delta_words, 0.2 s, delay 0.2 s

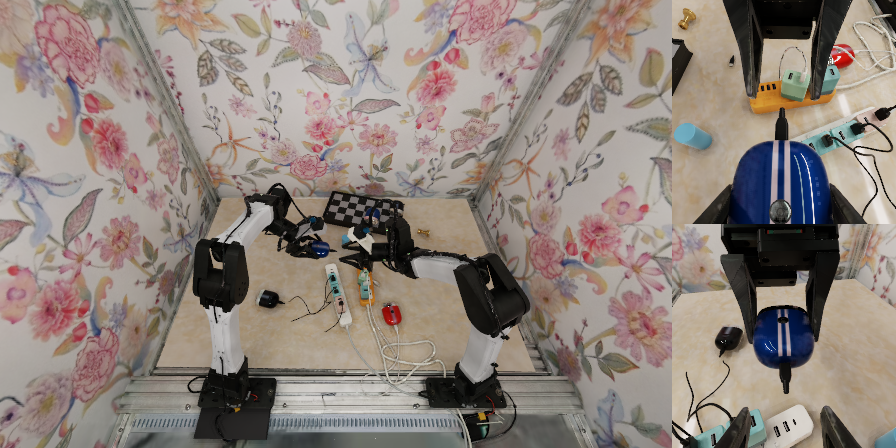R 21 730 494, -94 29 18, 20 3 98, 47. L -64 727 509, 75 65 -12, -14 -1 -99, 57. Camera 890, -1 77 64, 100 1 0

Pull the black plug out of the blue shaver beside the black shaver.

R left 29 down 3 away 5 tipaway 1 ccw 3 close 1 L close 10
